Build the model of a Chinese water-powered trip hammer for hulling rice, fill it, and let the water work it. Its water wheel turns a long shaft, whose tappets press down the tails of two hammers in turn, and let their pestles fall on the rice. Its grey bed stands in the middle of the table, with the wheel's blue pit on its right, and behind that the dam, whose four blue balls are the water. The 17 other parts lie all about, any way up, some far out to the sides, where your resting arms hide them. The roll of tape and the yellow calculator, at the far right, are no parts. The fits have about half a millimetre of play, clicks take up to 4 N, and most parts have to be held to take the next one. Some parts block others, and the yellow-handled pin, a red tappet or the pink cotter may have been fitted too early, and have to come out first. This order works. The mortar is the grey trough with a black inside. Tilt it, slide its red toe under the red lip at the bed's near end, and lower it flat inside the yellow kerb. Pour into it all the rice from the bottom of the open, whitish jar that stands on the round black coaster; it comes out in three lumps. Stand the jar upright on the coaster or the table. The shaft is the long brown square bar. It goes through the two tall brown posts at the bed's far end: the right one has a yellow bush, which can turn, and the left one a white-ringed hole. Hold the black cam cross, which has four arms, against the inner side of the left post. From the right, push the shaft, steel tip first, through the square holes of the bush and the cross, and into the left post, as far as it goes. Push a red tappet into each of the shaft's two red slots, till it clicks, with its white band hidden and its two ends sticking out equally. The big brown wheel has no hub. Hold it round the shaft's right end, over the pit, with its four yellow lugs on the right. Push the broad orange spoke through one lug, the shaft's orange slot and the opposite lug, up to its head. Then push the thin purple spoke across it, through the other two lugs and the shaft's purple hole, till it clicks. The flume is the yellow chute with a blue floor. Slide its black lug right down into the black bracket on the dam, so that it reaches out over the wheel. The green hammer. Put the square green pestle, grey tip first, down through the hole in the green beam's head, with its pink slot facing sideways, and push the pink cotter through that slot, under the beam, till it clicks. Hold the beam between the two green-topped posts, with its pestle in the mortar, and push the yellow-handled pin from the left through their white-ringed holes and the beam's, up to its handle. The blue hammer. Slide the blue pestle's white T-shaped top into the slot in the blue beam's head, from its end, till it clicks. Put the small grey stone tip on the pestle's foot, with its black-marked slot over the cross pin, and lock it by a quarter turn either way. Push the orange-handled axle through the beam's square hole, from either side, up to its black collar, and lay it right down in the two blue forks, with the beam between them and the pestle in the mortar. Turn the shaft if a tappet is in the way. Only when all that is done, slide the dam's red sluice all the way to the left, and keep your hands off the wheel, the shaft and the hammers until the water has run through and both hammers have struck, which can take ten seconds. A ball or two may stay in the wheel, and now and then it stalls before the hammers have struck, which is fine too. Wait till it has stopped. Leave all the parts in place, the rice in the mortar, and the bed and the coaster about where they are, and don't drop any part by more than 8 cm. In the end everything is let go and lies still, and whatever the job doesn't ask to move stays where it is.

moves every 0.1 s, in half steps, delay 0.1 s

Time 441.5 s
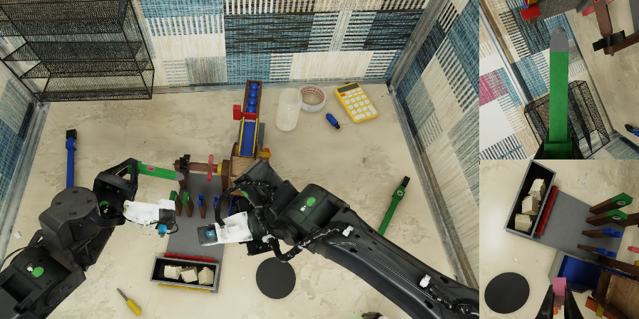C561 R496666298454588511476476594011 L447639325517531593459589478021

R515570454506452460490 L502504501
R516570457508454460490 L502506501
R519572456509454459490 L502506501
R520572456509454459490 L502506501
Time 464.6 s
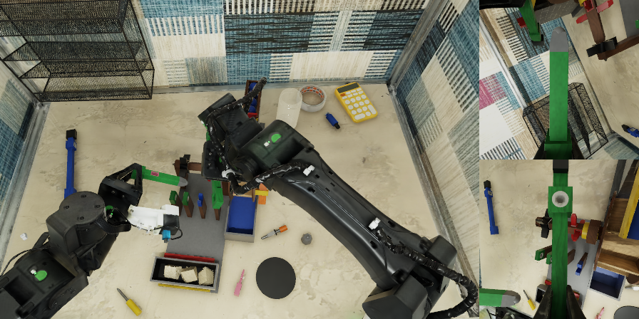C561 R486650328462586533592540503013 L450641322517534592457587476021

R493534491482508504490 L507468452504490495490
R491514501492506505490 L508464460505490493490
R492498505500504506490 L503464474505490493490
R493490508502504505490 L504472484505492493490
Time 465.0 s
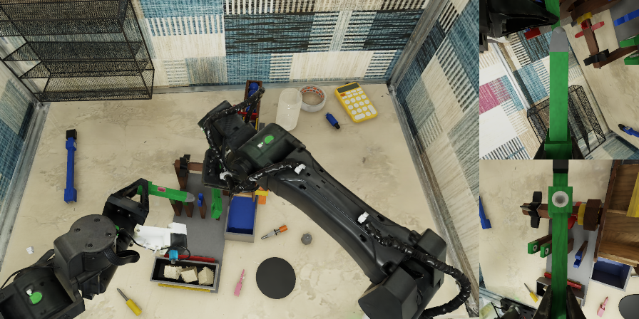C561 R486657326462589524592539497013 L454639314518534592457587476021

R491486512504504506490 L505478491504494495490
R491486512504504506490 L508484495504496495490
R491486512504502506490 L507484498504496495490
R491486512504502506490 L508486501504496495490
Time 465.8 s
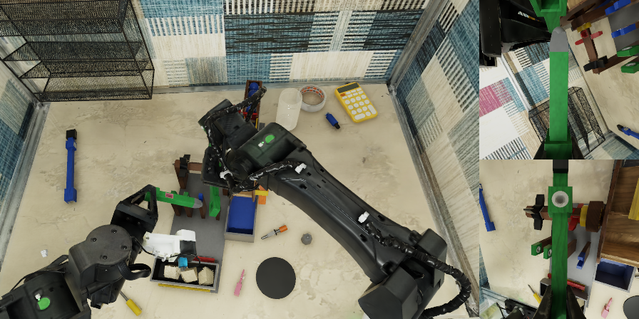C561 R485655327461588525591542495013 L458640311517534592457587476021

L505482504504498495490
L500478504505498493490
L500476504505498493490
L500476504505498493490
L500476504505498493490
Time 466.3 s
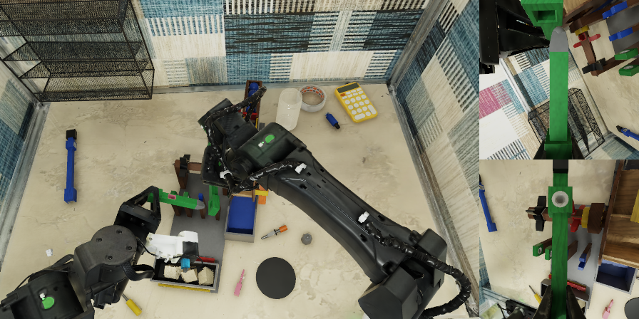C561 R485655327460588526591542495013 L459641311518535592456587476021

L500480504505498493490
L501486503504498495490
L499492502
L499496502
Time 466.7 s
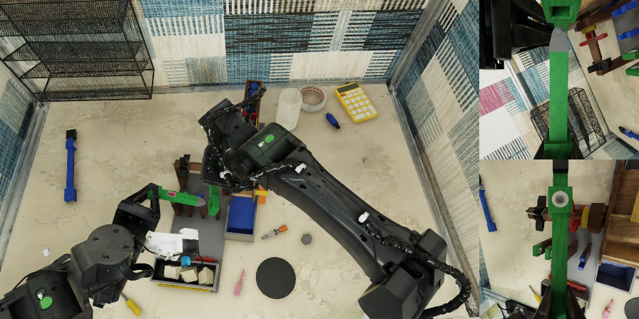C561 R485655327460588526591542495013 L459638311518533593458588477021

hold
hold
hold
hold
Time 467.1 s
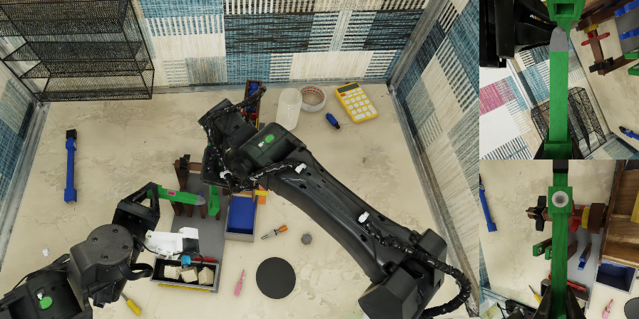C561 R485655327460588526591542496013 L459638312518532593459588477021

hold
L501504498497498501490
L504508495497494501490
L508510495
L511516493
L510518495496500505490
L510516495
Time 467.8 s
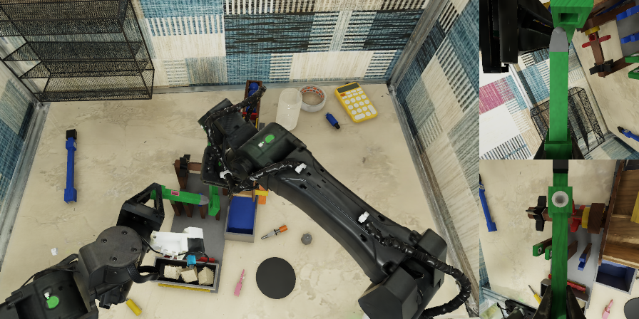C561 R485655327460588526591542496013 L461638311516532593460589477021

L510514497
L506510496
L503506497
L501504496
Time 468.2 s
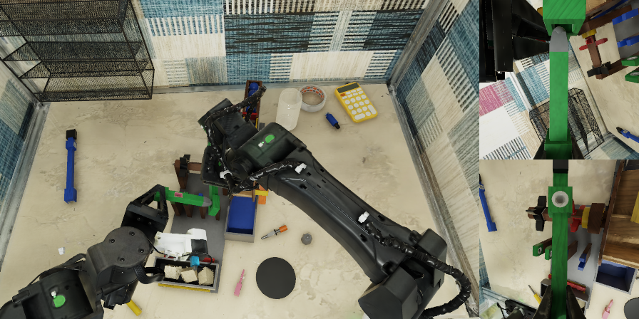C561 R485655327460588526591542496013 L462639311516533593459588476021

L501504498
L501504498
L501504498
L501506498
L501506498
L501506498
L501504498
L498504499
hold
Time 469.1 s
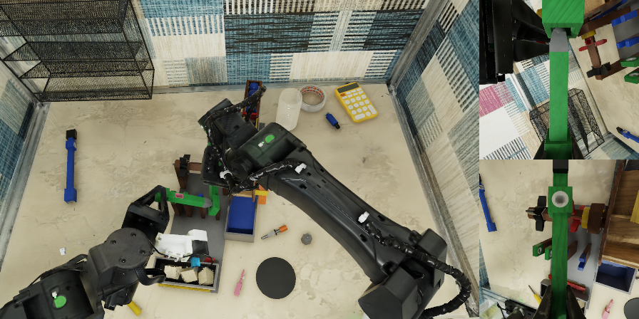C561 R485655327460588526591542496013 L462640311516533593459588476021

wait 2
L504502501
L508504501501498498490
L514506503
L516506502
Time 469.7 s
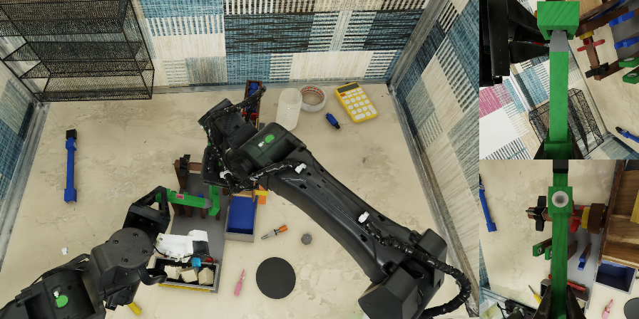C561 R485655327460588526591542496013 L463641311516534593458587475021

L512502502
L513502500
L515504501
L516504502
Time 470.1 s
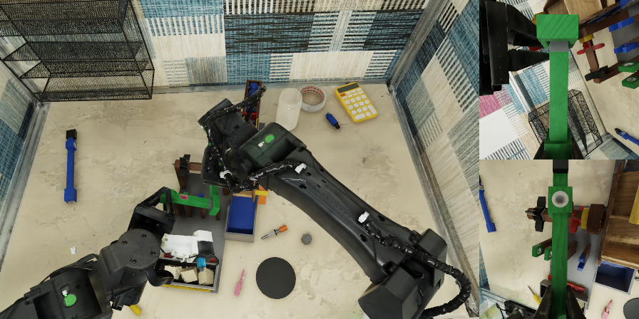C561 R485655327461588526591542496013 L464642311515534593459588475021

L519506501
L519506501
L517504500
L515504501
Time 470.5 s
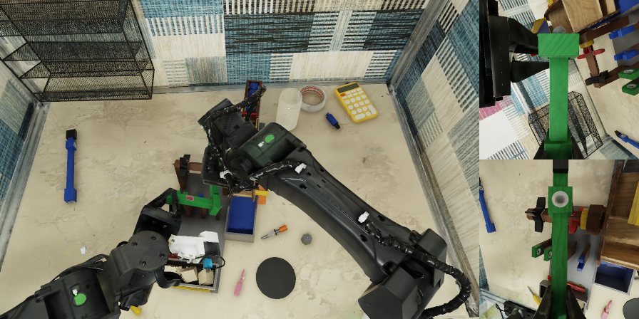C561 R485655327461588527591541496013 L467643311515533593459588475021

L516504502
L516504502
L517506500
L517504500501500498490
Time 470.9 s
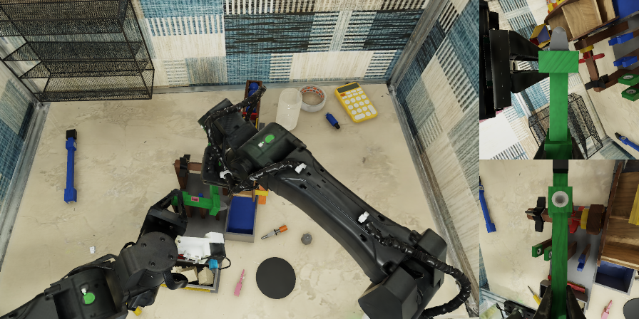C561 R485655327461588527591542496013 L469644311516534593459588475021

L515504501
L516504502
L517504500
L517504500
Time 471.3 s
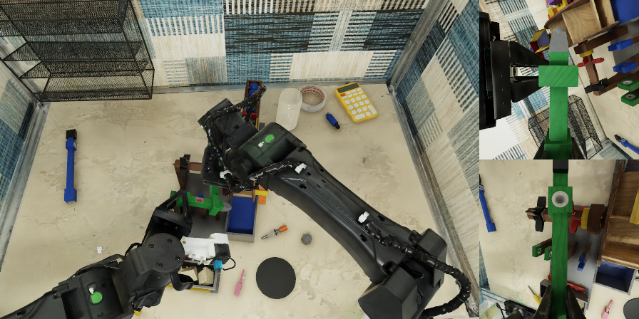C561 R485655327461588526591542496013 L472645310516534593459588475021

L517504500
L517504500
L517504500
L517504500500502500490
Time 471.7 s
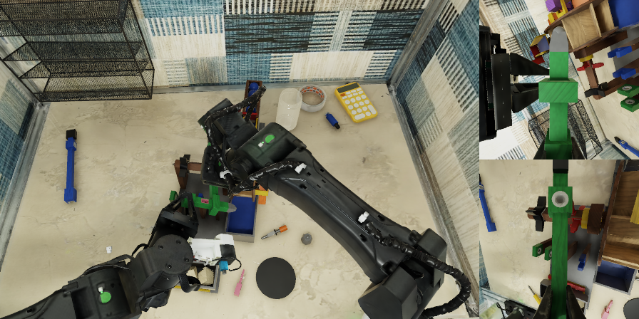C561 R485655327461588526591542496013 L474646310516534593459588475021

L519506501
L517506500
L520506499
L520506499
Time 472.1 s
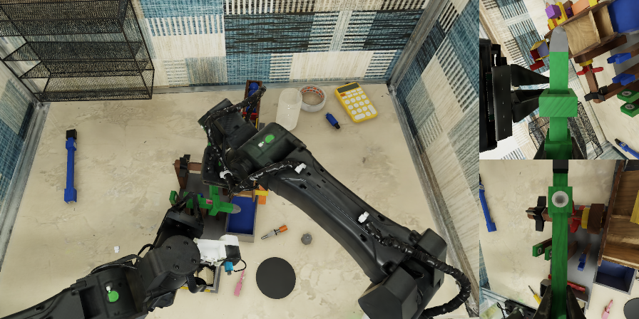C561 R485655327461588526591542496013 L476647310516534593459588475021

L517506500
L519506501
L519506501
L518506498
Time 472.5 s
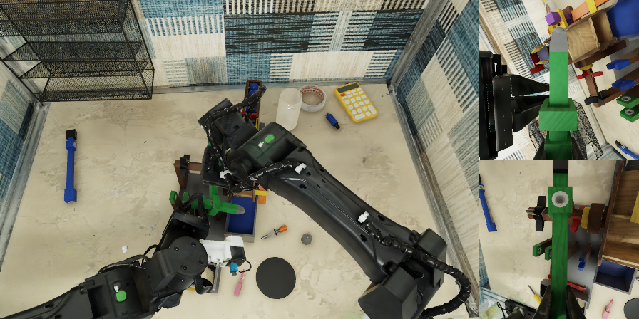C561 R485655327460588526591542496013 L478648310516534593458587475021

L518506498
L518506498
L520508499500502500490
L513506499
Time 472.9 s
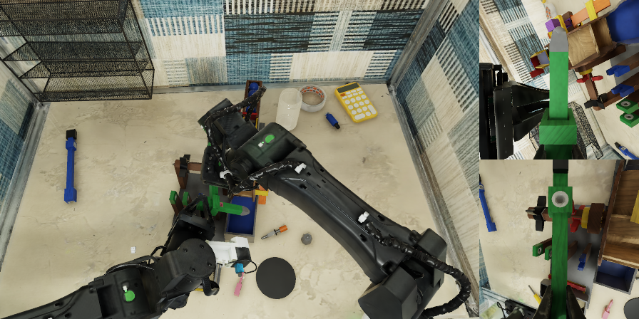C561 R485655327460588526591542496013 L481649310516534593458587475021

L509502499
L507502498
L507502498
L506502500
L506502500
L507502498
L506502500
L507502498
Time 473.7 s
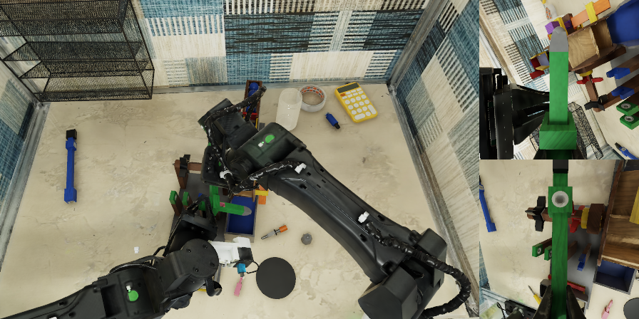C561 R485655327461588526591542495013 L481649310516534593458587475021

L507502498
L505500498
L503500499
L503500499
R492494499501500503490 L508504496498504499490
R487490500502500505490 L513506494498506499490
R485488501504500508490 L517508494496506499490
R484488503504500508490 L517508494496506499490
R484488503504498508490 L515506493496506499490
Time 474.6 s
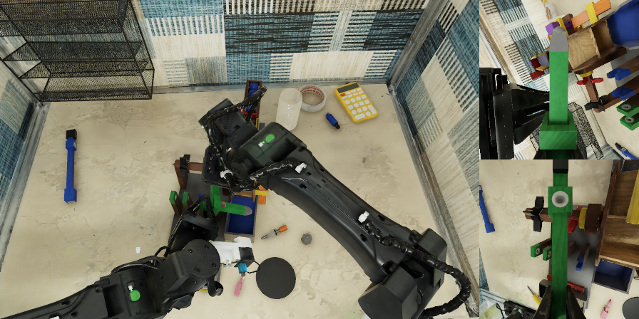C561 R486656327462589526591541495013 L482650310516534593458587476021

R487488501502498507490 L510502497498504499490
R491490501502500505490 L503500499498502499490
R495494502501500503490 L498496499501500498490
R497494501 L497496501
R497494501 L497496501
R497494501 L497496501
R497494501 L497496501
R496494500 L497496501
R496494500 L497496501
R497494501 L497496501
R497496501
R497496501
R497496501
R497496501
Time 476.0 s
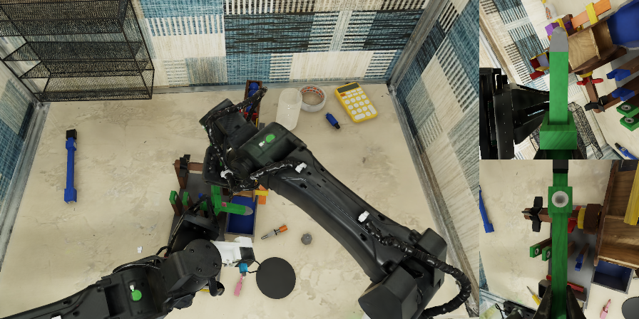C561 R486656327462589526591541495013 L482650310516534593458587475021

R497496501
hold
hold
hold
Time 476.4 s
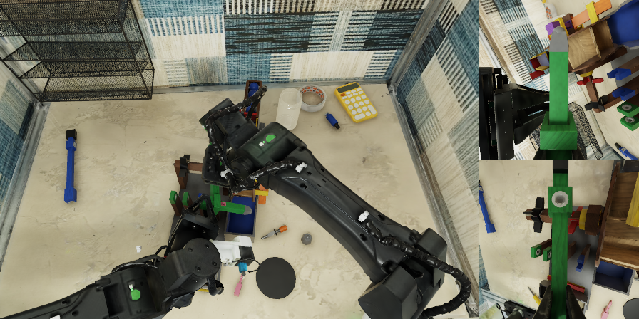C561 R486656327461588526591542495013 L482650310516534593458588475021

L501500498500500500524
L501500498500500500524
L500500500500498500520
R506502496 L494502500
R507504494 L494504500500496504500
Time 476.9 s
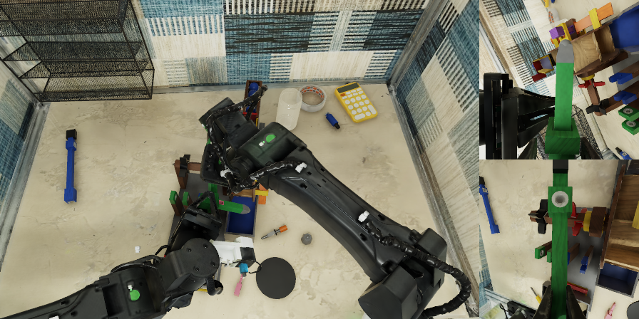C561 R485655328459587527590544495013 L483649310518534592460588476043

R507504494 L494504500
R507502494 L484504486500494506500
R508504495 L477502470499490508500
R508502496 L471500445494486500500
R505502498 L467496428489482490500
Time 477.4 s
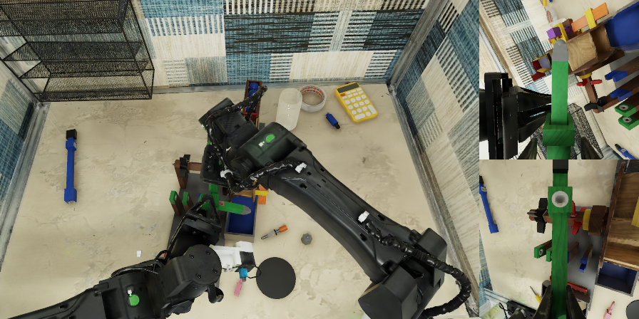C561 R485655328460588526590543495013 L482649307517534592458587475043

R504500500 L470494448492482488500
L480498467489476479500
L489508479484470473500
L499514478482466468500
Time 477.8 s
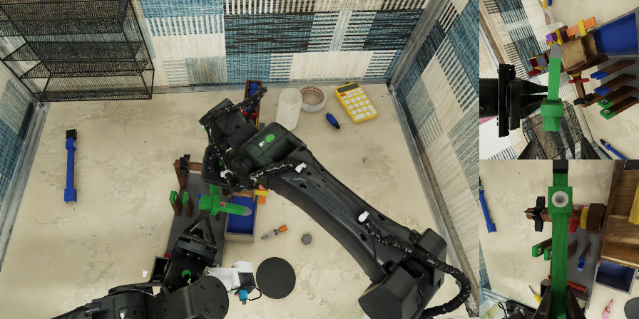C561 R485656327460588526591542495013 L481648298515538591467589469043

L503524475480464467500
L498532478478462468494
L493532478476462468494
L496530477476462466495
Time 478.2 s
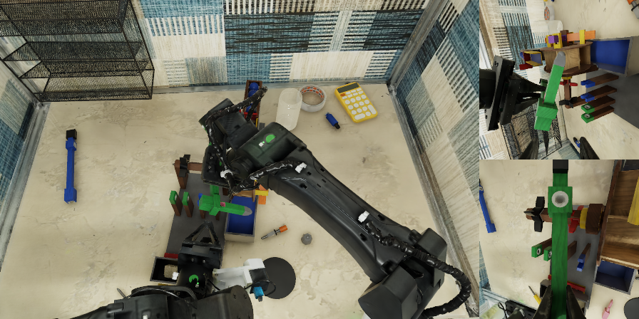C561 R485656327461588526591542495013 L484650294509545589489589456040

L499532474475462465500
L502534473474464467500
R501500503 L502536473474464467500
L502538473474464467500
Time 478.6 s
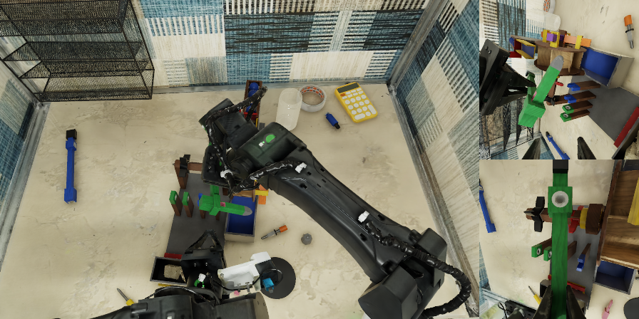C561 R485656327461588526591542495013 L486652291504553585515583447037

L504540472472464466500
L506546472472464466500
L507550470471464468500
L507558470471464468500
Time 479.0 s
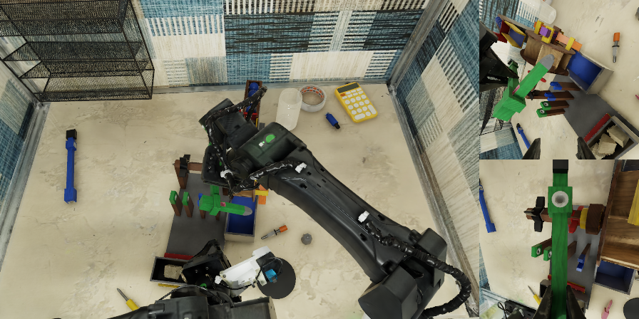C561 R485656327461588526591542495013 L488657287502562578540571442037

R500500500501500498490 L509562469474466467500
R493496495495488509490 L511568470474466467500
R487492489490478520490 L513574471474466467500
R484488486485468529490 L510586472471466468500
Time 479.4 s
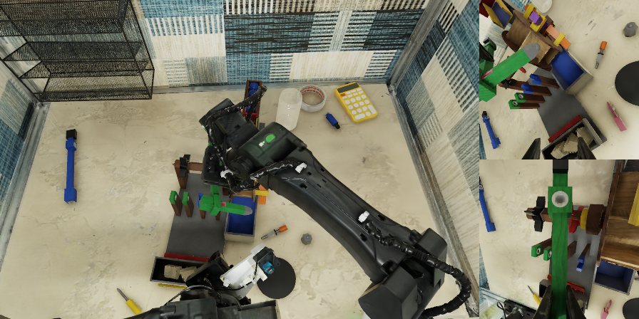C561 R485655327459588525590543497013 L491663283504571571562553443037

R483486483482462536490 L511590470471466468500
R480484480481460540490 L513588471471466468500
R477484476482456542490 L515586471471466468500
R474484473480456544490 L515586471471466468500
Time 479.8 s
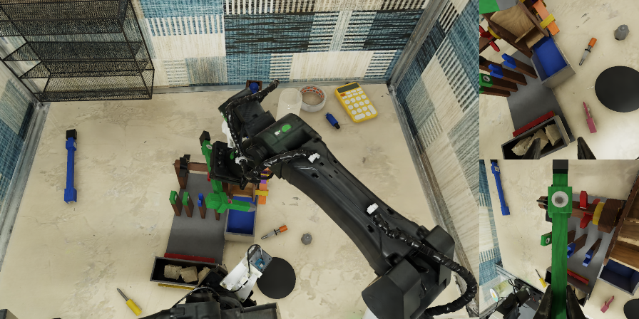C561 R486654327445582512583555505013 L494673280508578562579533448037

R474484473480454544490 L513586471473466469500
R477492476482466532490 L508564479480474480500
R476500478481466529490 L510560480482476480500
R477502481479468528490 L509554482482478480500
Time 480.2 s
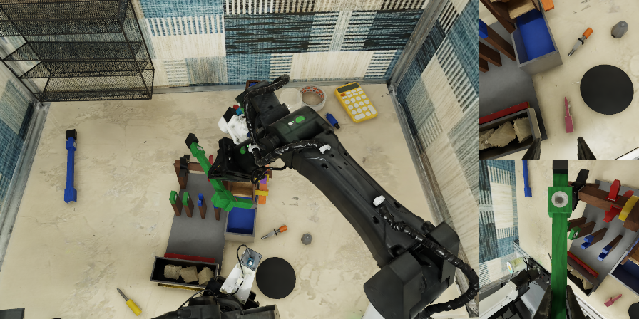C561 R485650324431572498571569515013 L496682276513583555590513458037

R480500484479470528490 L505558481483480483500
R483500487483478523490 L499550485486486491500
R485496484483478523490 L494544487489488496500
R483492483483478523490 L487542489490492503500
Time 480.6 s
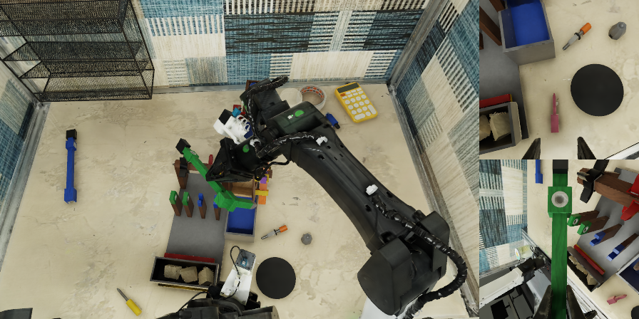C561 R484650323425565487563575518013 L498687274519584551594499466037

R484496486481478523490 L483544489492494505500
R485498488479478522490 L478546490492494510500
R488498487479480522490 L477546492494496511500
R488500491479480522490 L479538492496496511500
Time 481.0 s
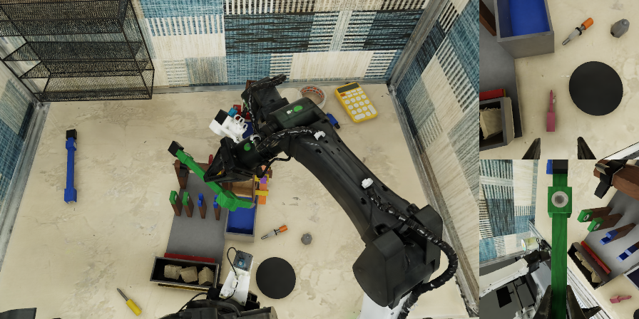C561 R483649322422559479556580521013 L499690273520585549595495469037

R489500496479480522490 L479532494496498511500
R488500498480484518490 L481528495498500512500
R489502496482488515490 L480528497498500512500
R491502490481492512490 L478526496498500512500
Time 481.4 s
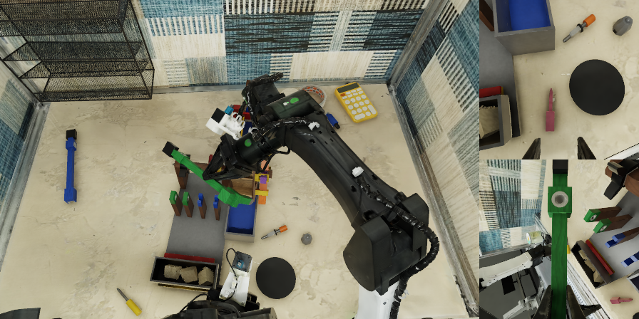C561 R482649323421555473550584523013 L498691273520585548595494470037

R491498490483494511490 L478526496497500514500
R489500494483496511490 L482522498498500512500
R491502495484496509490 L486516497498500510500
R492502497485496507490 L488508498
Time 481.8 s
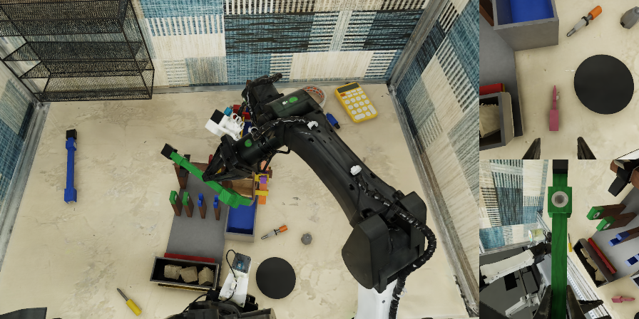C561 R482649322420552470548585522013 L497693273517586548595498470037

R495500496489498507490 L492504499
R497496497493500506490 L496502499
R500494496
R501496496
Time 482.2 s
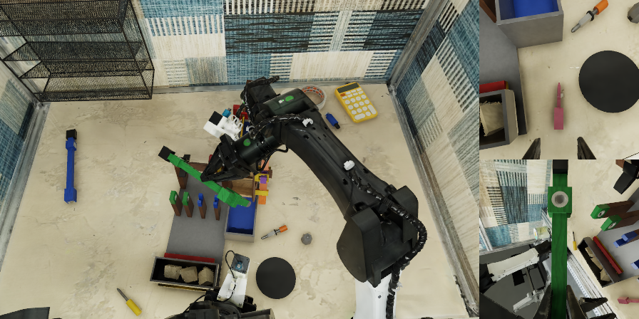C561 R481650322419548466545588518013 L496694272515587547595500470037

hold
hold
hold
hold
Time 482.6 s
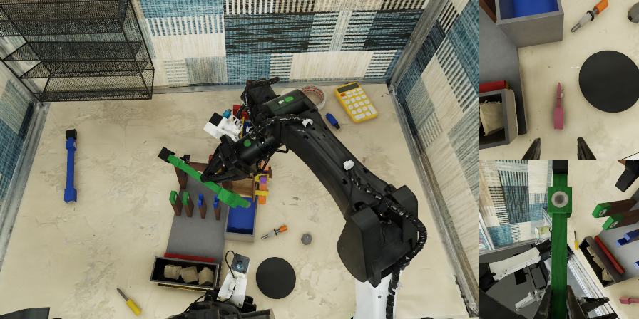C561 R481650322419547466544588517013 L496694272515587547595500470037

R500494500
R501494498
R501494498
R501494498
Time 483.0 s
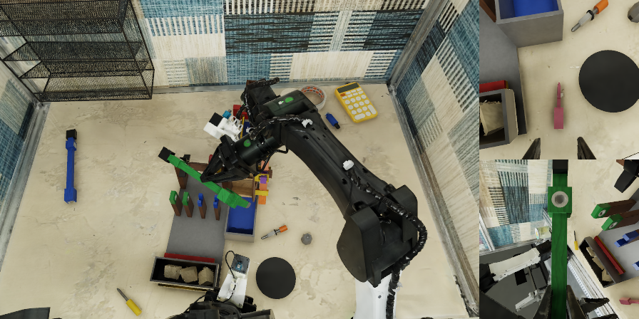C561 R481650322419547466545588516013 L496694272515587547595500470037

R501494498
hold
hold
hold
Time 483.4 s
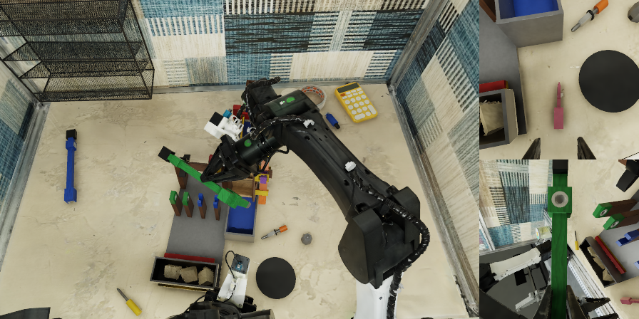C561 R481649322419547466544588517013 L496694272515587547595500470037

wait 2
L509512510501500496500
L515524518
L520532522500500494500
L518532521500502494500
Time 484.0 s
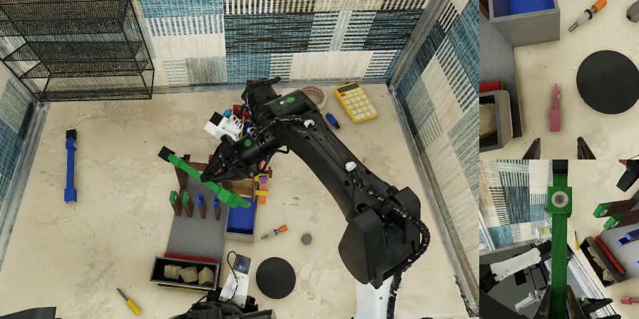C561 R481649322419547466544588517013 L497696272516587547595499470037

L509528521
L505522517501502496500
L500520513500502500500
L498518512
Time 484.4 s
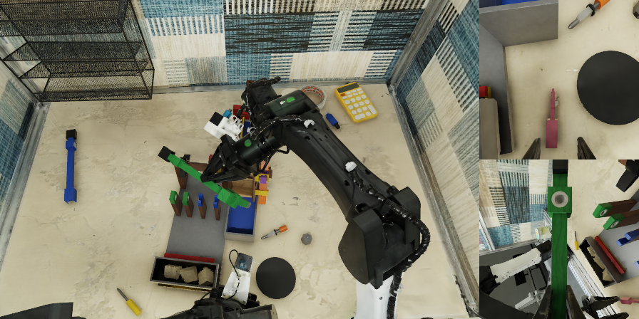C561 R481649322419547467544588517013 L498701274517586548595498470037

L495520513
L493520512499500504500
L494518511
L497512509
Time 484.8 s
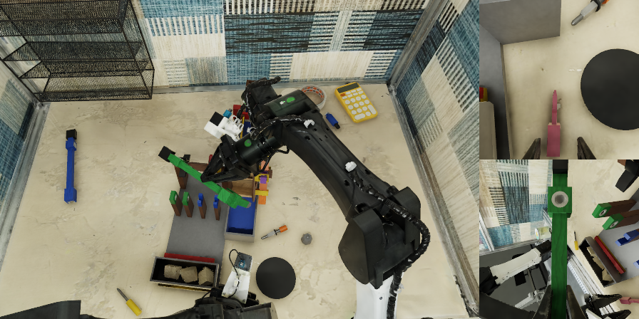C561 R481649322419548467545588517013 L498703275516587547596499471037

L499504508
L500500506
L500502506
L500502506
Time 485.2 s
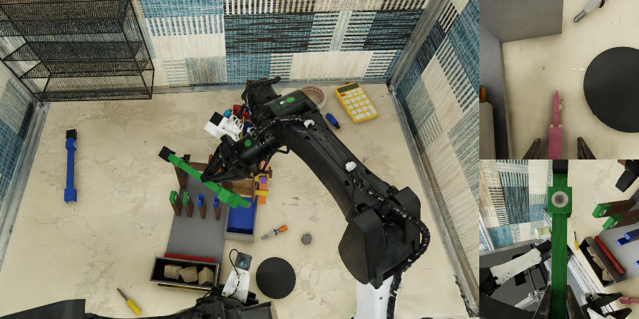C561 R481649322419548467545588517013 L497704275515587547596499471037

L499502504
hold
hold
hold
